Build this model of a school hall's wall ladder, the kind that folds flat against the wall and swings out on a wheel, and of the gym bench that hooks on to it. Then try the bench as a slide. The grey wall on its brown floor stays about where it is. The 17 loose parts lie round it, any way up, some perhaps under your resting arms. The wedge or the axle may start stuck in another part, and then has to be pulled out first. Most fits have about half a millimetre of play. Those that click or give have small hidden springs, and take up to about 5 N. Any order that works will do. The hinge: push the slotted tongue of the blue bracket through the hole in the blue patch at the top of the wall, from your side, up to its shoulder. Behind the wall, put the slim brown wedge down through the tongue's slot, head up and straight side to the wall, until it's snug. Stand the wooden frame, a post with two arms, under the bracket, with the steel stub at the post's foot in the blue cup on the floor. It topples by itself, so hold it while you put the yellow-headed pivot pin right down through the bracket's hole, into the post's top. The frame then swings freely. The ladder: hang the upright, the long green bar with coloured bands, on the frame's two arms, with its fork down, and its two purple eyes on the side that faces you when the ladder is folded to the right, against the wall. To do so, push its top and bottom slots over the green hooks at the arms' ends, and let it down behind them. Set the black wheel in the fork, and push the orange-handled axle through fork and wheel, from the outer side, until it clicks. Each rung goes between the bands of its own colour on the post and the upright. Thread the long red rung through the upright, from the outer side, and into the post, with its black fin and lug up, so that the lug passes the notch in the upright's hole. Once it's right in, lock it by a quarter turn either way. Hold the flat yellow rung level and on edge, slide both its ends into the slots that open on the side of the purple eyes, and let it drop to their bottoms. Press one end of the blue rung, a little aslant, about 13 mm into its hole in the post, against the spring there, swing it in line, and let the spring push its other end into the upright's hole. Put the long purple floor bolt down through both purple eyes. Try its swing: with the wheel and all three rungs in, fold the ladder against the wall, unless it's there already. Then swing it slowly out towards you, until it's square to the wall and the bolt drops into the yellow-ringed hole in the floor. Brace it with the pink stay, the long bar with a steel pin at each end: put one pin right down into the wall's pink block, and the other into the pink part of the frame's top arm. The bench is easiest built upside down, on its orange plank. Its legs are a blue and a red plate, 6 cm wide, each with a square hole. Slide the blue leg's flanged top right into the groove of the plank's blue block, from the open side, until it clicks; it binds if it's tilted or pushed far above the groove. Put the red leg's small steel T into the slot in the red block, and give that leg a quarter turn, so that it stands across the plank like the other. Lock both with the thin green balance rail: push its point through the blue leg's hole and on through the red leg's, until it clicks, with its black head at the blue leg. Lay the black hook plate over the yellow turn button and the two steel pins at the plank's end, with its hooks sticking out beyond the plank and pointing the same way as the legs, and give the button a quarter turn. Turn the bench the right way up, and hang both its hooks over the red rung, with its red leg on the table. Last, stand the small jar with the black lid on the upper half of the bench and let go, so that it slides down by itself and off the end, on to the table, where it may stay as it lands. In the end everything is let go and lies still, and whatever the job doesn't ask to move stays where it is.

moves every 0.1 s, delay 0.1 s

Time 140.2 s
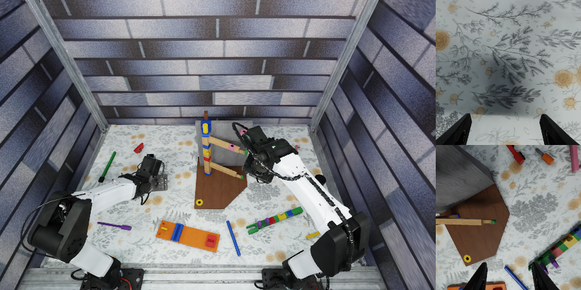C550 R544674354501595531586515451051 L432709368490586550599503515076

R536532467477524515500 L438478478486477491500
R533532466478524516500 L440477480488477491500
R530533468480525516500 L442479482491477492500
R526533471483525516500 L443482485493477493500
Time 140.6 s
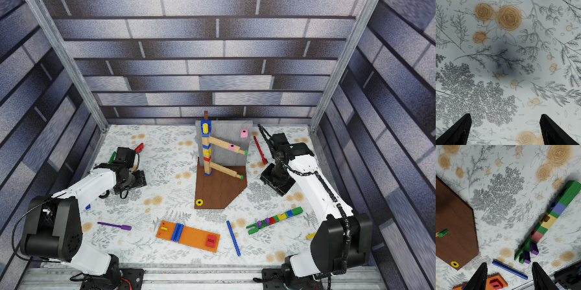C550 R559686344494600507567509426051 L410706362486594531591500542076

R520533476486523514500 L447488489495480495500
R516532480489521513500 L450494492496481496500
R511531487493518511500 L457499495498485498500
R509531491495516510500 L461500498500487499500
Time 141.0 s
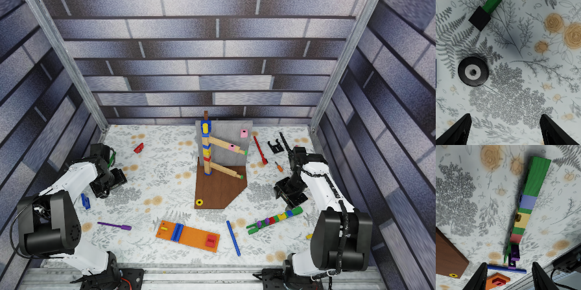C550 R568698336484598494546503411051 L393706358485597519578500562076

R505529495496512507500 L469501502503491501500
R503526498497510506500 L473501506504493502500
R500519500499506504500 L482500508505496502500
R498513501499504503500 L487498509505498503500
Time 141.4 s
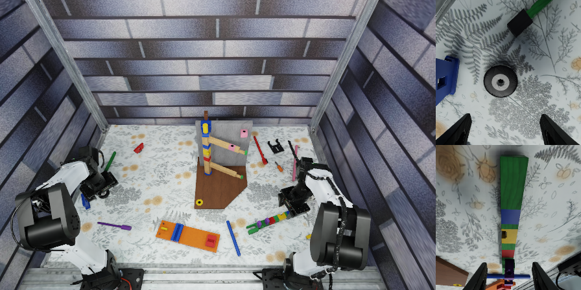C550 R570706332478597492537500407051 L386710356485598513572502569076

R497508501500503503500 L491495510506499503500
R497506501499502503500 L492493509506500503500
R497505500499502503500 L493493508506500503500
R498503500499502502500 L493493507505500503500
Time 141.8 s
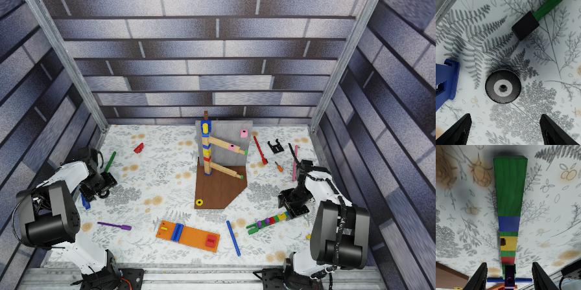C550 R569708333478597492536501407051 L385711356485598514572501570076

R498503499498502502500 L493493507505500503500
R498502499498502502500 L494493506505500503500
R498502499498502502500 L494492506505500503500
R498502499498502502500 L494492506505500503500
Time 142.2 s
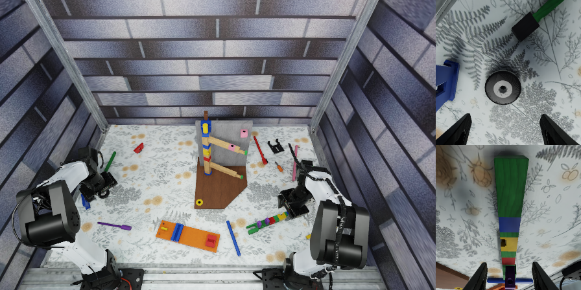C550 R569708333478597492536501407051 L385711357485598514572501570076

R498502499498502502500 L494492506505500503500
R498502499498502502500 L494492506505500503500
R498502499 L493492506505500503500
L494492505504500502500
L495493503503500502500
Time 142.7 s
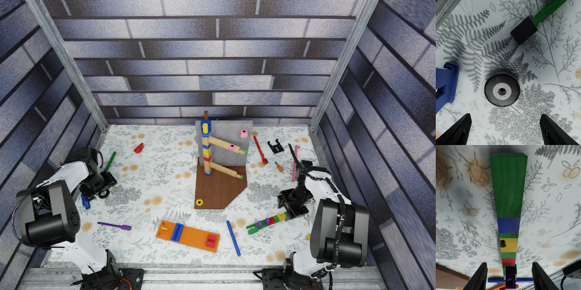C550 R569708332476597491535500406051 L384711357484598515571501570076

L497493503503501502500
L497493503503501502500
L497493503503501502500
L497493502503501502500
L497493502503501502500
L498493502503501502500
L498494502502501502500
L498494502
L498494502
L498494502
L498493502502501502500
L498494502
L498494501
L498494501
L498494502
L498494502
R499505503502500500500 L494500505504500502500
R498511506503500500500 L491506509505500503500
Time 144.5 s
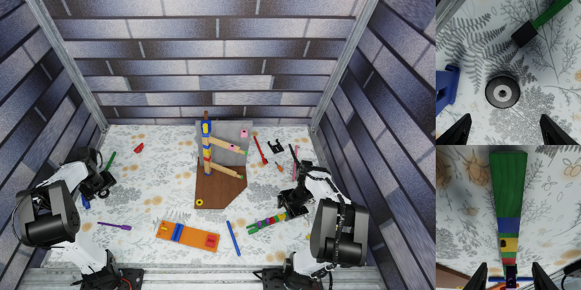C550 R569709332476597491534500406051 L384711358484597516571500570076

R498510507503500500500 L491506507504500503500
R497512507503500500500 L492510504502500502500
R497512506503500500500 L493514501
R496513504 L494517499
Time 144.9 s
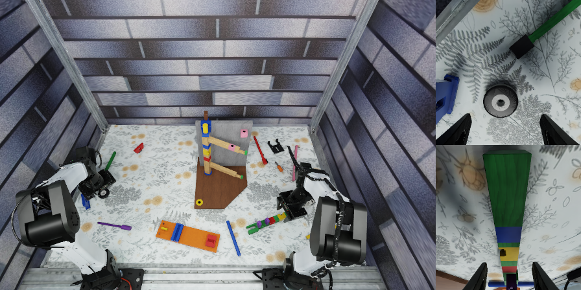C550 R569713332475597492533500406051 L382712360482596521570498571076

R497509505 L495514498
R497507505 L496512499
R497506504 L497511500
R496508502501499500500 L497514498498500501500
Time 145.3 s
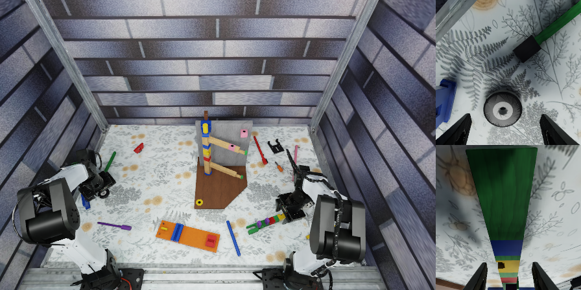C550 R568716332475597492533501406051 L381715360482596521570498571076

R496506503 L498513498
R497504504 L498511497
R497503503 L498509497
R497503503 L498508497
